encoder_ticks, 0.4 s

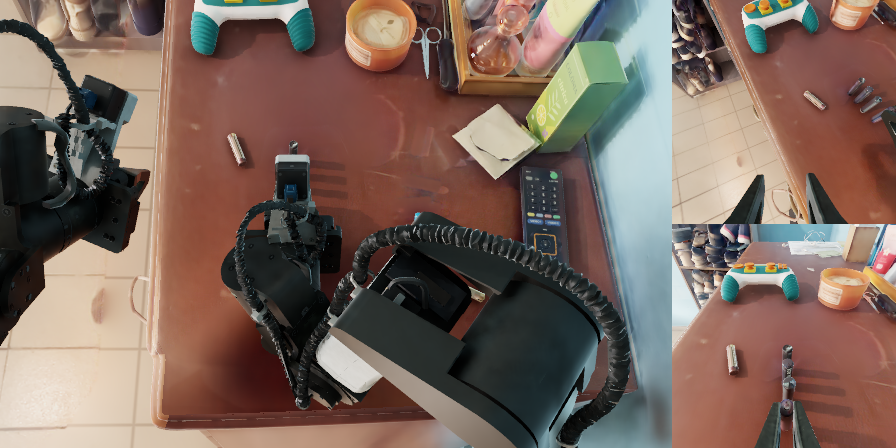R joints 51 113 30 56 49 20, 336 -19 51, 95 -2 -31, -1 -100 2, 9. L joints -8 69 33 -7 13 11, 325 148 122, 68 -32 -66, -42 -91 1, 30. Camera 10 -6 732, 39 -8 -92, -4 -100 7
2626,3334,2386,2684,2600,2277,9,1958,2830,2426,1968,2193,2175,30

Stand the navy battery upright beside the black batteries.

2615,3352,2397,2695,2595,2274,0,1958,2830,2426,1968,2193,2175,30
